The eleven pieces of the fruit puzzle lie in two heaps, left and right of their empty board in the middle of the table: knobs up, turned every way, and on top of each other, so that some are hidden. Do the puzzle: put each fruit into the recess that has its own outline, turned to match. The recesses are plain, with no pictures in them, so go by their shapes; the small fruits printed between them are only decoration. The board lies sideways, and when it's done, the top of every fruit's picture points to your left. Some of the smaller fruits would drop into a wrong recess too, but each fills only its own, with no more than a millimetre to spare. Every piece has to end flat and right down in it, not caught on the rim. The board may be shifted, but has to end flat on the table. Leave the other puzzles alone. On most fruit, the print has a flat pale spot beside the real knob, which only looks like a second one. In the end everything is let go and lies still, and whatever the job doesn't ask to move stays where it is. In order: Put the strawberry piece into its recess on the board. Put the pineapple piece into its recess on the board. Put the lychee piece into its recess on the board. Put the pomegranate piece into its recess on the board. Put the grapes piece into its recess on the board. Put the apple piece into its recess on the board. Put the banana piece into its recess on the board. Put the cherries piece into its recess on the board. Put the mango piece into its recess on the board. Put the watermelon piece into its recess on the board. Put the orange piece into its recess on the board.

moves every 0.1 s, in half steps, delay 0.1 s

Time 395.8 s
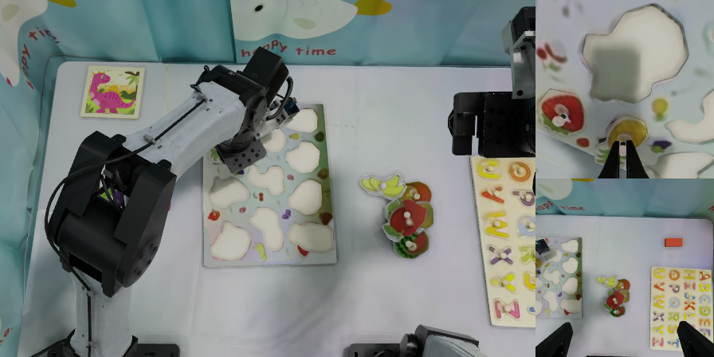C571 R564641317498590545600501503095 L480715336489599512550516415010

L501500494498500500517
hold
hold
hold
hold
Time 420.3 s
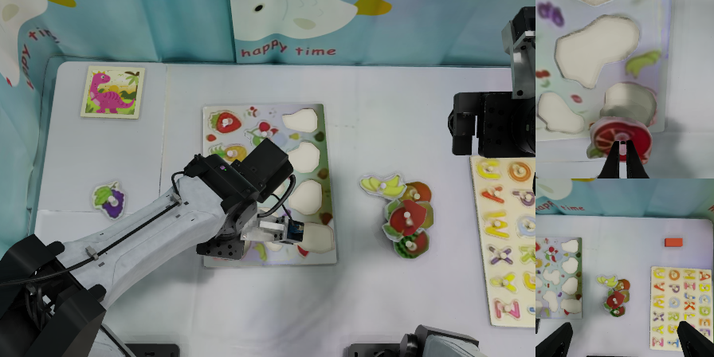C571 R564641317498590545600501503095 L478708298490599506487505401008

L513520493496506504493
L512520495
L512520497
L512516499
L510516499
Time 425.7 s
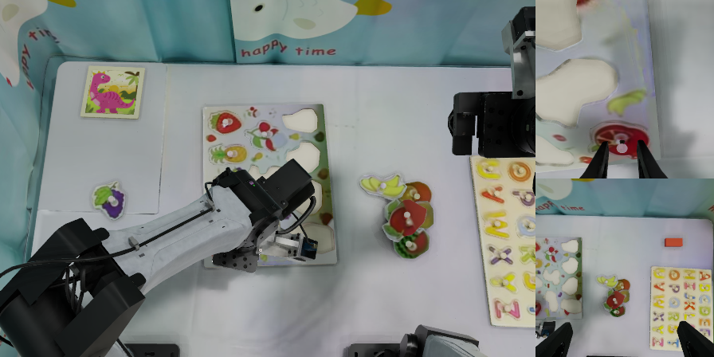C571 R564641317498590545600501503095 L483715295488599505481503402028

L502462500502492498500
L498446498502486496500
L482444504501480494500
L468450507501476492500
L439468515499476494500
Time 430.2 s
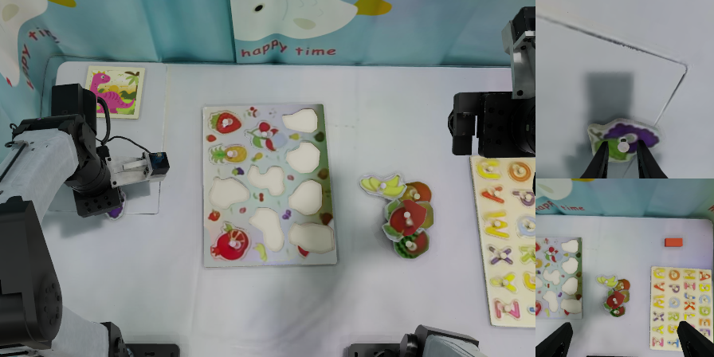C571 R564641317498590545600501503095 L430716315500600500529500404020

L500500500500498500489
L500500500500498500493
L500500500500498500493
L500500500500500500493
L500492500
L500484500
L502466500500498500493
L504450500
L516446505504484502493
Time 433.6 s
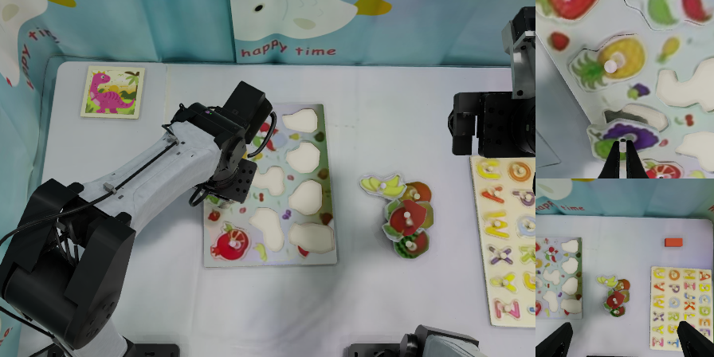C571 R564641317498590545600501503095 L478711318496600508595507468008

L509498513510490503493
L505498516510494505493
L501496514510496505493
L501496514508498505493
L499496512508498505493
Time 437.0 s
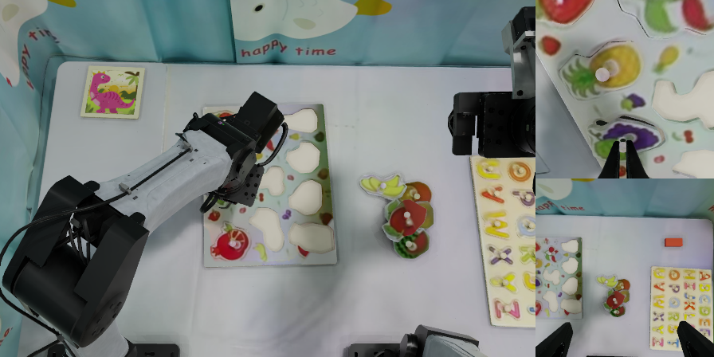C571 R564641317498590545600501503095 L480714319493599513595511471008

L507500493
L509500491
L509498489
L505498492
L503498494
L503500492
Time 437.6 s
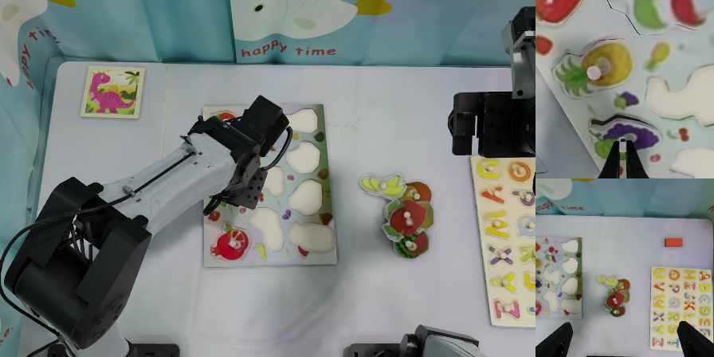C571 R564641317498590545600501503095 L481715318492599514594512469008

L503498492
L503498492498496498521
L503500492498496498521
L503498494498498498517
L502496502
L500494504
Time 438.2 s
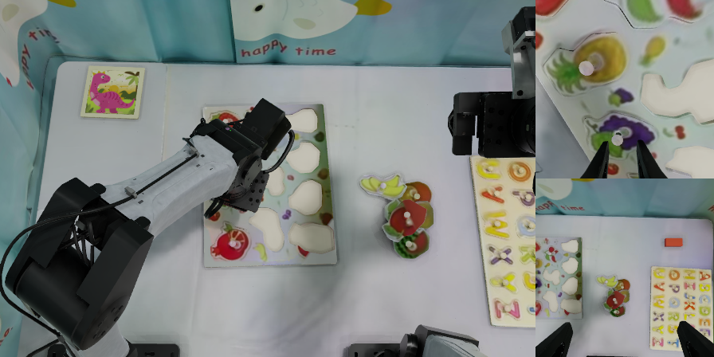C571 R564641317498590545600501503095 L481715317493599513595511469028

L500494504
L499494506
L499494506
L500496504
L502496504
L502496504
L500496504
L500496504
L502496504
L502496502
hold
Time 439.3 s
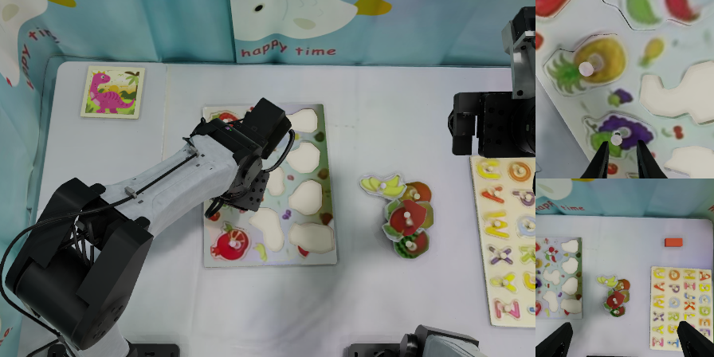C571 R564641317498590545600501503095 L482715317493599513595510470028

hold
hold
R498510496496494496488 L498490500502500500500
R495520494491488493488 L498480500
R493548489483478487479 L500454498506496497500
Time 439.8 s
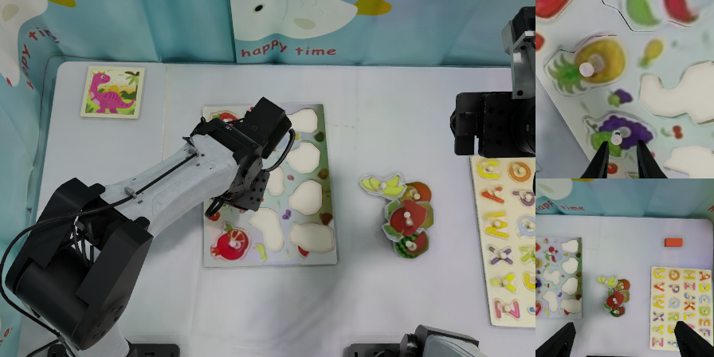C571 R564641317498590544600500503087 L482714317493599513595510470028

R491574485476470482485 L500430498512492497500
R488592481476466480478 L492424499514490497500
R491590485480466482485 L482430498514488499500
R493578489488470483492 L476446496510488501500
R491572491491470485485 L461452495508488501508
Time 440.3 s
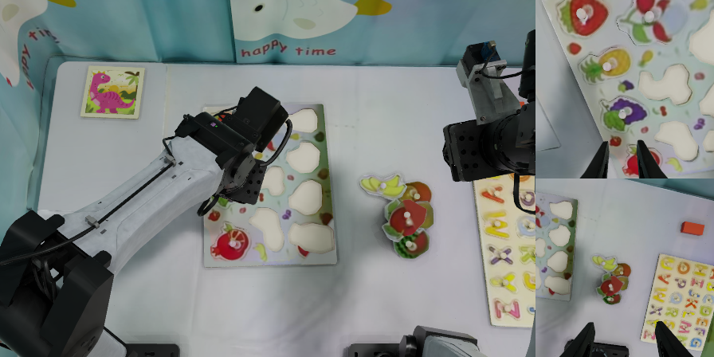C571 R562658313499596528598495521055 L481702318497598520596509474028

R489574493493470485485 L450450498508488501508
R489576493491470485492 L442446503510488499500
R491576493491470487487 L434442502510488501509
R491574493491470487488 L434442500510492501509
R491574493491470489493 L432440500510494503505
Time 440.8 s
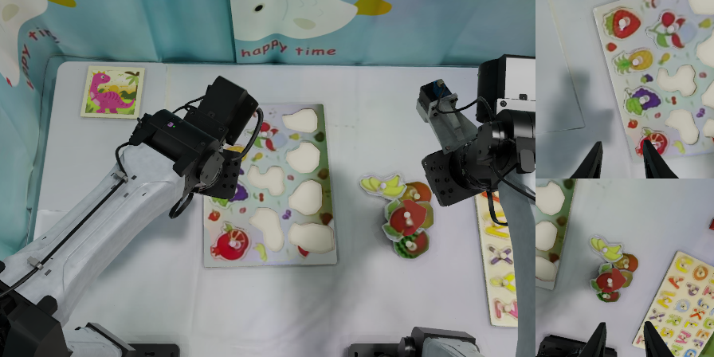C571 R559674311501598519592492538032 L472690317497597526598508482041

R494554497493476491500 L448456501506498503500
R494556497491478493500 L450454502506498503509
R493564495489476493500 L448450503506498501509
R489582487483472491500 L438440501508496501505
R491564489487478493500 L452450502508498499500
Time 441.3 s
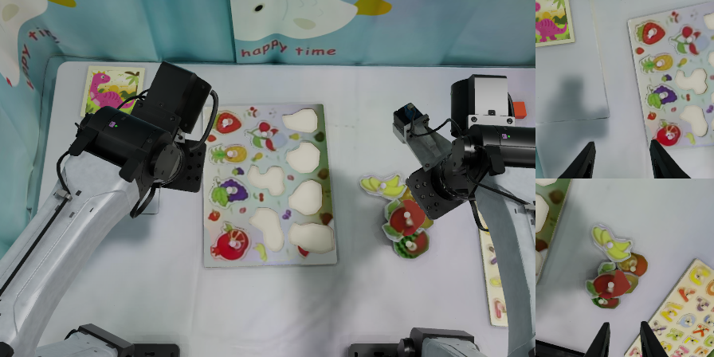C571 R558686309503599514585491551029 L461680318496595531599508488052

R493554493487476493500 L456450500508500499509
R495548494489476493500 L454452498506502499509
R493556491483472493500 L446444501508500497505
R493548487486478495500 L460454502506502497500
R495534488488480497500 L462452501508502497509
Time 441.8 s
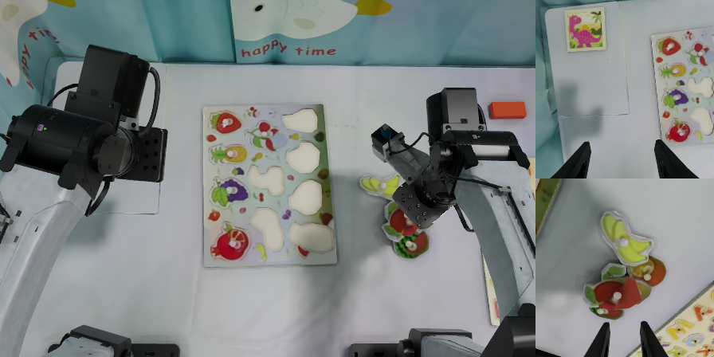C571 R556697308504600506577493563029 L449668318495593537599508494060

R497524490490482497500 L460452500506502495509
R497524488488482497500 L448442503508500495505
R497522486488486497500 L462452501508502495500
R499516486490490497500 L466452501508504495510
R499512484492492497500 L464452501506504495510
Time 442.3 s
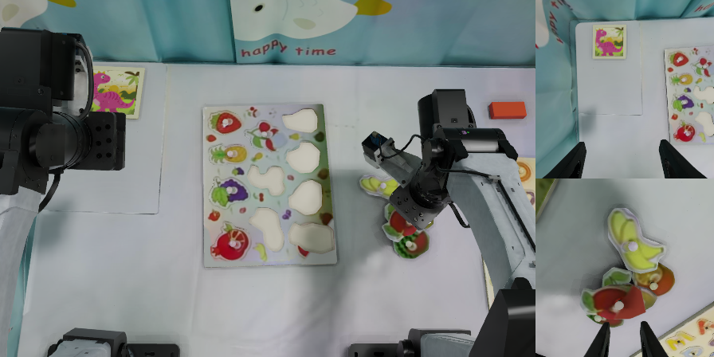C571 R556700309505600503572495569029 L439657318494591542600507498071

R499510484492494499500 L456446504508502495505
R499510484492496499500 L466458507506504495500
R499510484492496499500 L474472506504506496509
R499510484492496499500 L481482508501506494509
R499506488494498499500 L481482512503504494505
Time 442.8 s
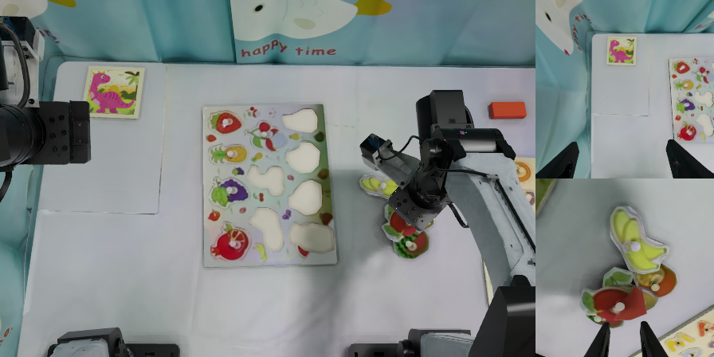C571 R555701308505600502570495571029 L431647317495588546600506501084

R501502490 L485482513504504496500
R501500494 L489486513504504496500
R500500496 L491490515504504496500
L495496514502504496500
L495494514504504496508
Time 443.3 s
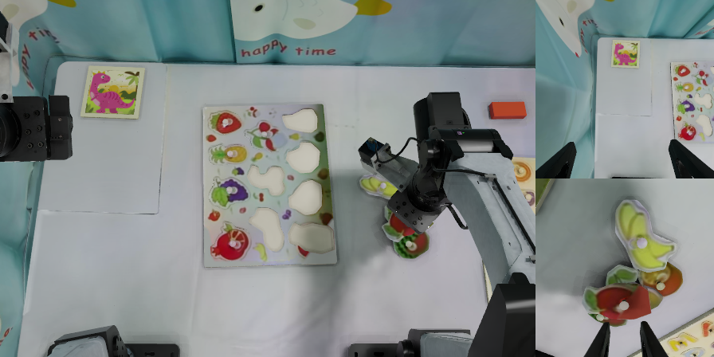C571 R555702307506600500570496572029 L427643317495588548600504502087

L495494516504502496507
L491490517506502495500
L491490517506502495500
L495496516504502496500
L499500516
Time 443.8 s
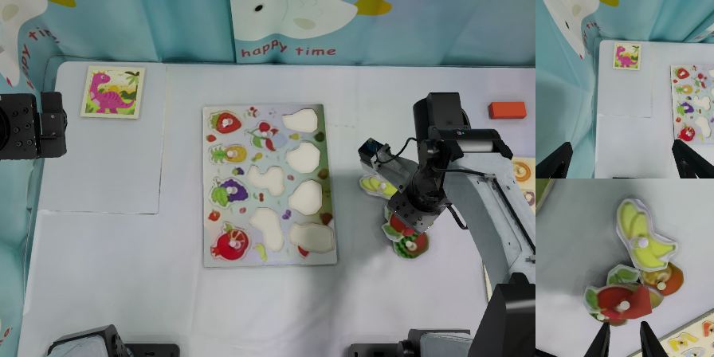C571 R555702307506600500570496572029 L425641317496587550600503504094

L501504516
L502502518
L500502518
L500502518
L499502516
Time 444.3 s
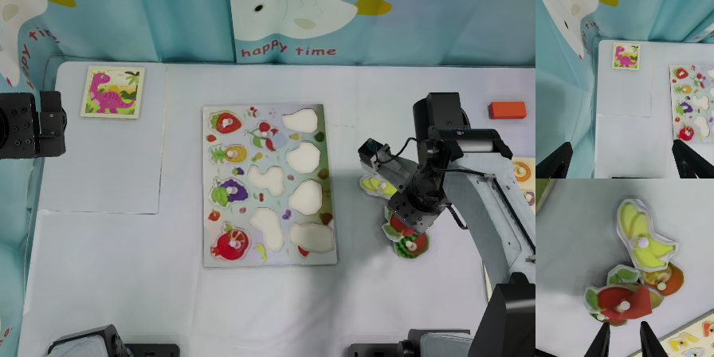C571 R555702307506600499570496572029 L425641317497587549600502503094

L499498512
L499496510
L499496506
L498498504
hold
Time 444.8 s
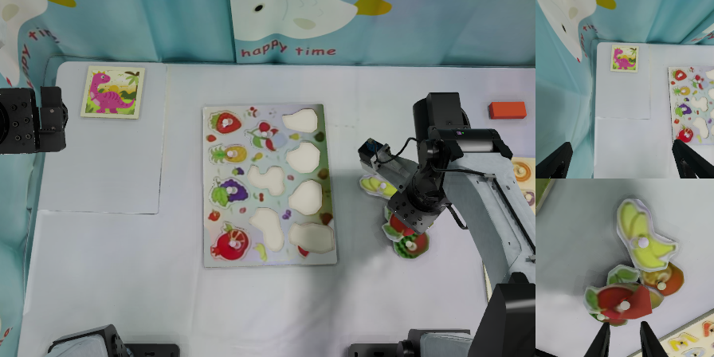C571 R555702307506600499570496572029 L425641319498587550600501502094

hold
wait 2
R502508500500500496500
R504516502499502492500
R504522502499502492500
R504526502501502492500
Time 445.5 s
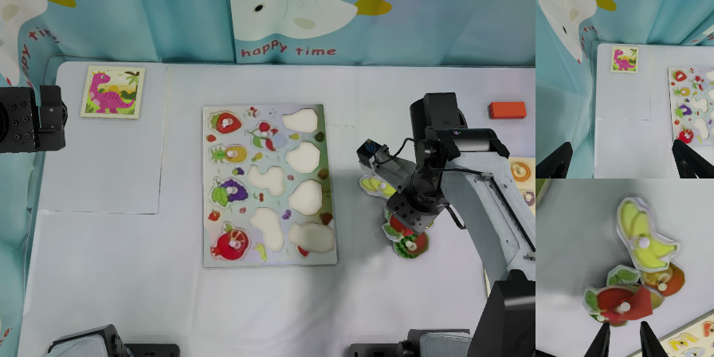C571 R555703307508600498570496572029 L425641319498586550600501502094

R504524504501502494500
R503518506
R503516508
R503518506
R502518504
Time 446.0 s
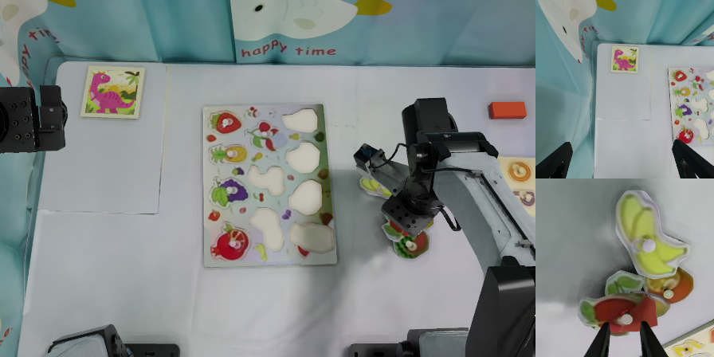C571 R555707307510599498570495571029 L425641319498586550600501502094

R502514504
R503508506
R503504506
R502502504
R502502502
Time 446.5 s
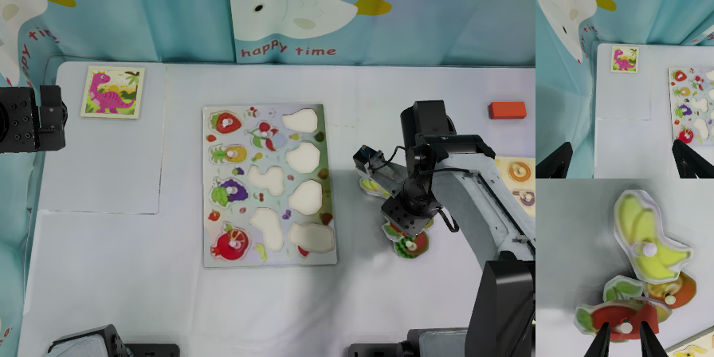C571 R555708307510599498570494571029 L425641319498586550600501502094

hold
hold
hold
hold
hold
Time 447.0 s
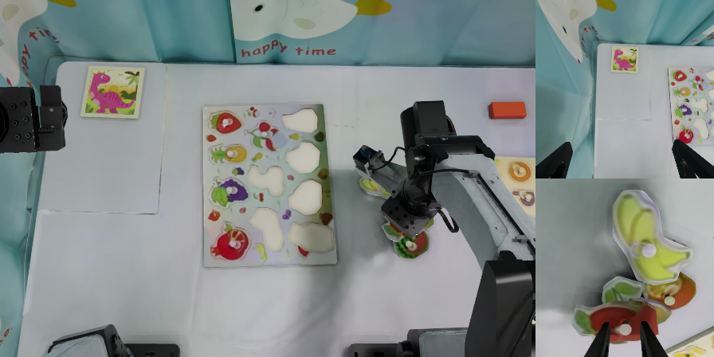C571 R556709307510599498570494571029 L425641319498586550600501502094

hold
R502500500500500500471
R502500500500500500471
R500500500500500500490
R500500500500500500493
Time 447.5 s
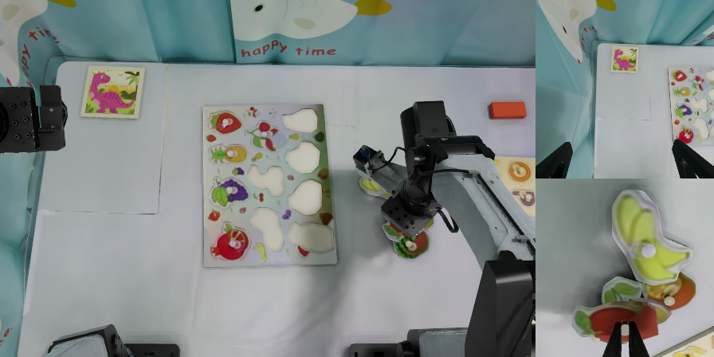C571 R556709307510599499570494571009 L425641319498586550600501502094

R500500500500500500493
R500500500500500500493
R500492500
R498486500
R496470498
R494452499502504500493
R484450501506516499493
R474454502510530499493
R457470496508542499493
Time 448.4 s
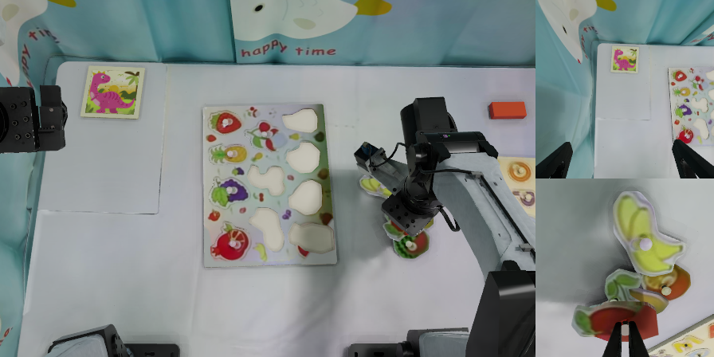C571 R555705307511599499572493569008 L425641319498586550600501502094

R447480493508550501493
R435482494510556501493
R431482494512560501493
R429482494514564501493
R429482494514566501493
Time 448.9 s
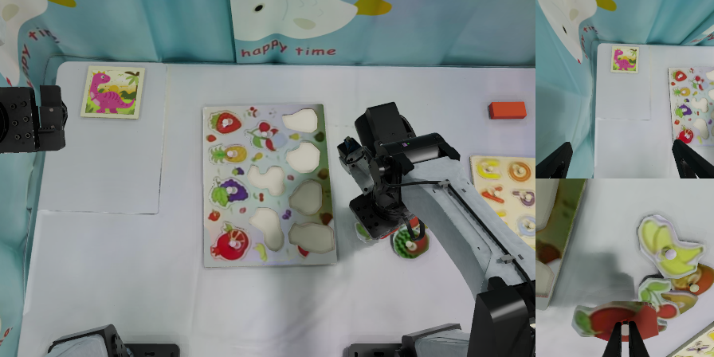C571 R543704304511599499587491549008 L425641319498586550600501502094

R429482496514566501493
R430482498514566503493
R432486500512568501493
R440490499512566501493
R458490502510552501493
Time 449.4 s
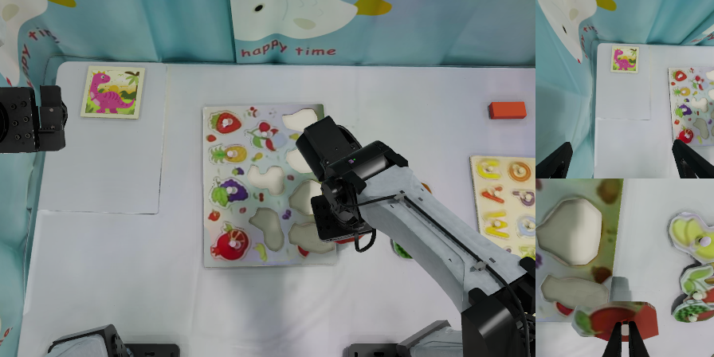C571 R528703301510599501598489516008 L425641319498586550600501502094

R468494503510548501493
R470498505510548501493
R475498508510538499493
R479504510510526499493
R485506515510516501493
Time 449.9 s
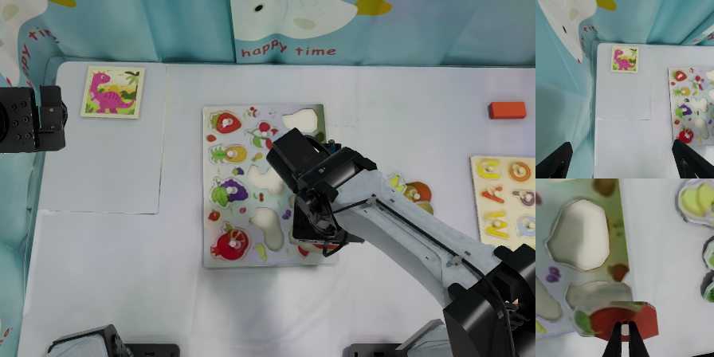C571 R522704298511599500599489491008 L425641319498586550600501502094

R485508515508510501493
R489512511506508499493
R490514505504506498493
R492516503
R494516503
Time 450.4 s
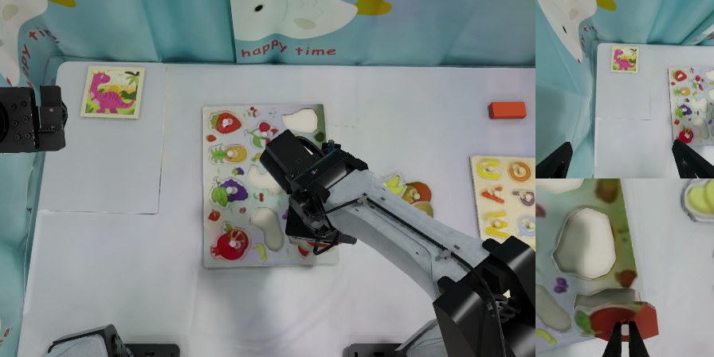C571 R520706299510599502598490484008 L425641319498586550600501502094

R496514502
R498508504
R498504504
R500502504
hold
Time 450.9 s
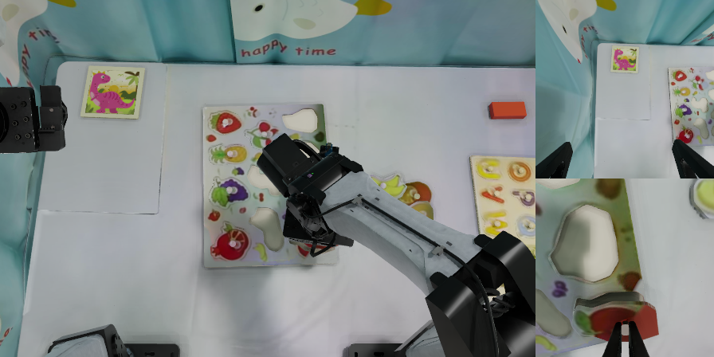C571 R519708299510599502598490483008 L425641319498586550600501502094

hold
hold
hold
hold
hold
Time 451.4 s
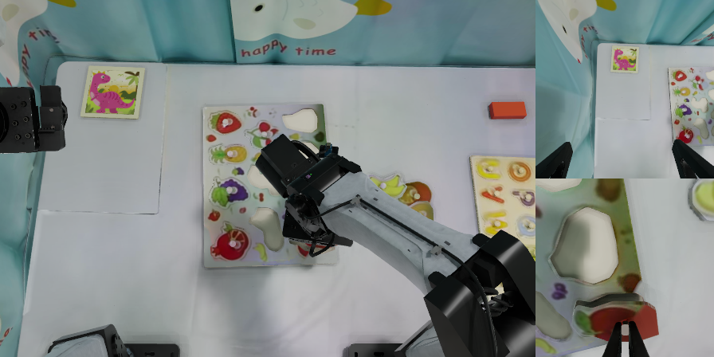C571 R519708300511599503598489483008 L425641319498586550600501502094

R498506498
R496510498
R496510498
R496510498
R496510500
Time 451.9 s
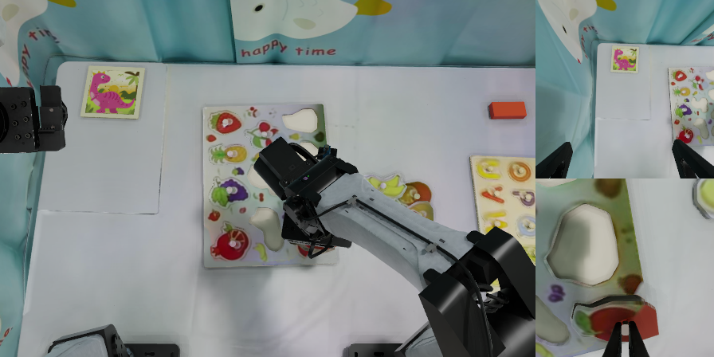C571 R519710299512599503598489483008 L425641319498586550600501502094

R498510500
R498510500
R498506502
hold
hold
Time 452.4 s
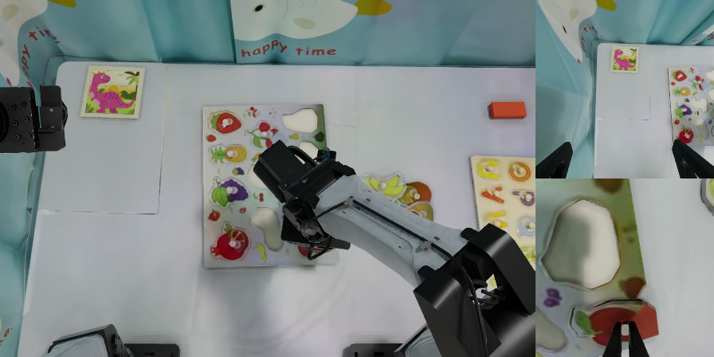C571 R519711299512599503598489483008 L425641319498586550600501502094

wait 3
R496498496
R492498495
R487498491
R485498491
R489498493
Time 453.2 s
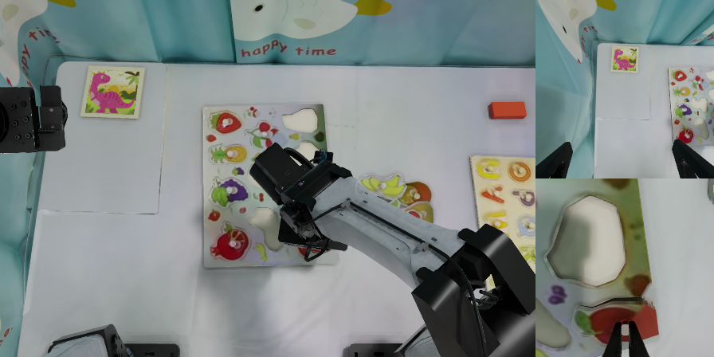C571 R518712298512599504598489484008 L425641319498586550600501502094

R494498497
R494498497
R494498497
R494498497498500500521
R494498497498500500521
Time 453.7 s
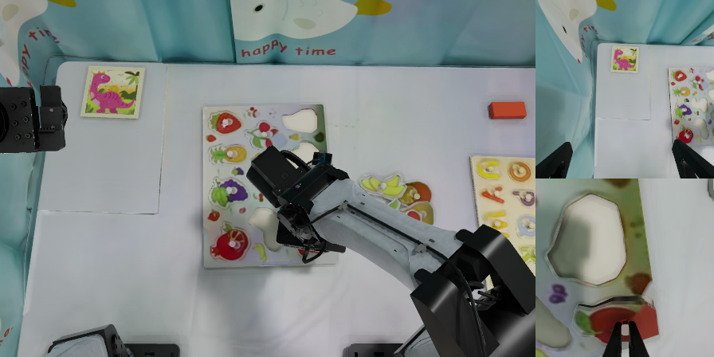C571 R517712298513599504598488483010 L425641319498586550600501502094

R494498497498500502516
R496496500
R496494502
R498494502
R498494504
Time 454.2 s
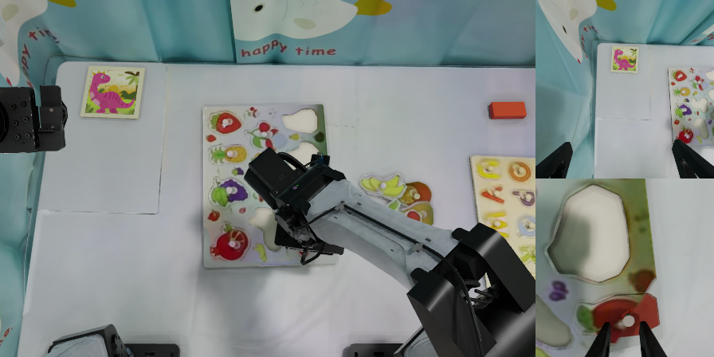C571 R517712297512599503598488484028 L425641319498586550600501502094

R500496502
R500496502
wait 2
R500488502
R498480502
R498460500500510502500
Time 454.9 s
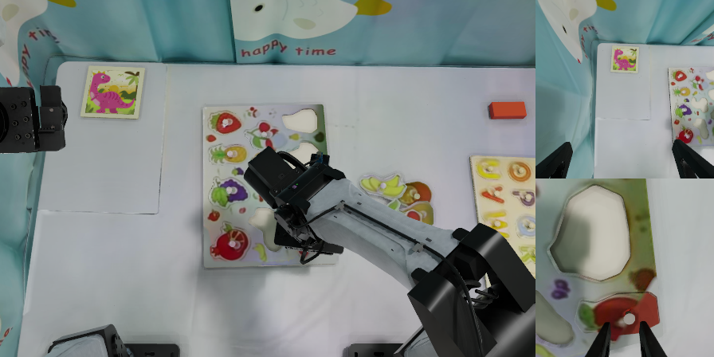C571 R516711297512599503598488484028 L425641319498586550600501502094

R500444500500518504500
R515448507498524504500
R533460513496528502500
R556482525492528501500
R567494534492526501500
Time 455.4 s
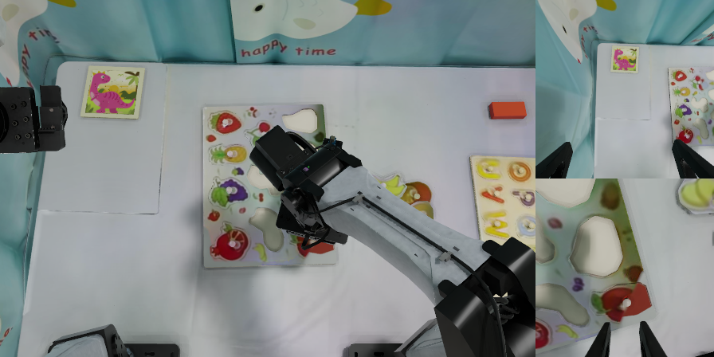C571 R518702301509600503595492471028 L425641319498586550600501502094

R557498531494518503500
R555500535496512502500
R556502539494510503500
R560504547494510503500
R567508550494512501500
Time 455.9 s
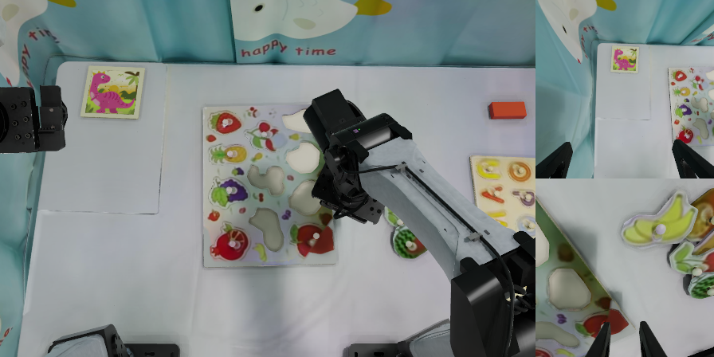C571 R531701309507600499589493454028 L425641319498586550600501502094

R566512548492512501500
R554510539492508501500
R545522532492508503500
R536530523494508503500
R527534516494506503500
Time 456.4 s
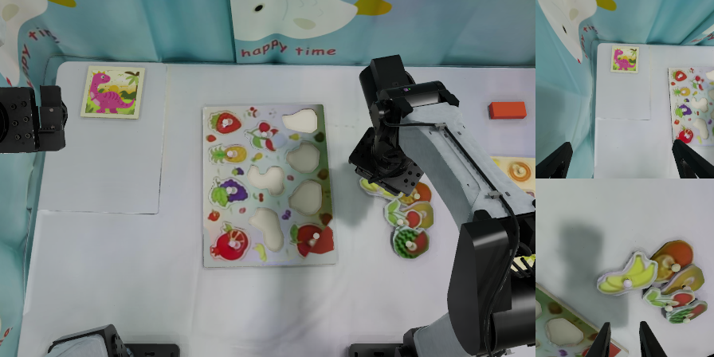C571 R544702318506600496582493443028 L425641319498586550600501502094

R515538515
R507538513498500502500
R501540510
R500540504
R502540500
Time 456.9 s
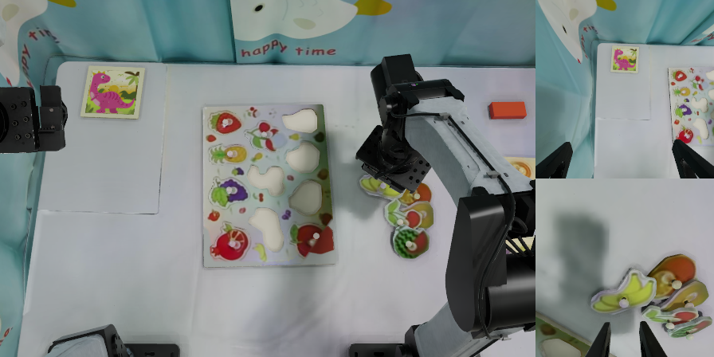C571 R546706321505600494580493440028 L425641319498586550600501502094

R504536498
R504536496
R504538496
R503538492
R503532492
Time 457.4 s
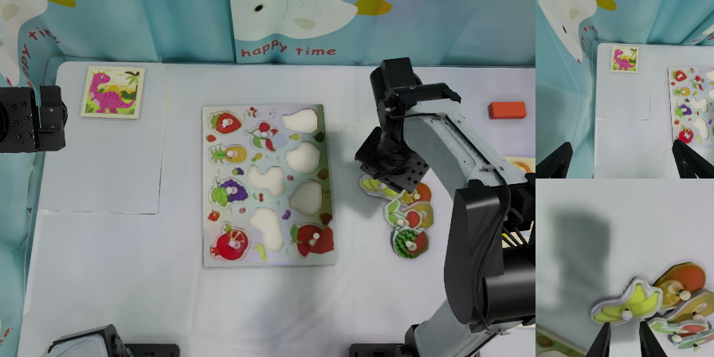C571 R546709321504600495580493440028 L425641319498586550600501502094

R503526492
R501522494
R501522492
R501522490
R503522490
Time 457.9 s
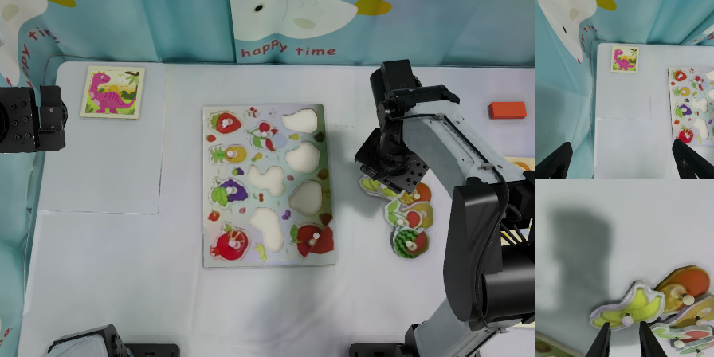C571 R547710322504600495580494440028 L425641319498586550600501502094

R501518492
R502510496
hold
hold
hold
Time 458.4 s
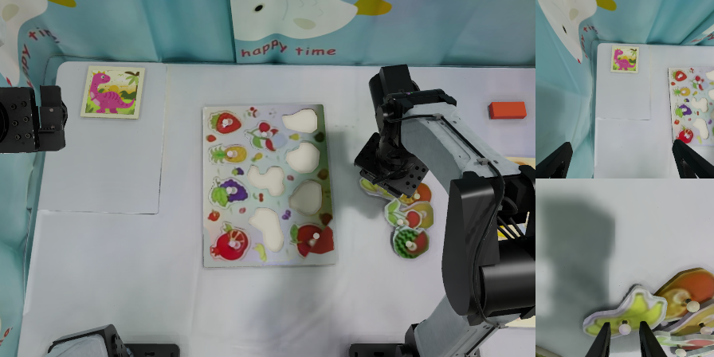C571 R547713321505600493581492442028 L425641319498586550600501502094

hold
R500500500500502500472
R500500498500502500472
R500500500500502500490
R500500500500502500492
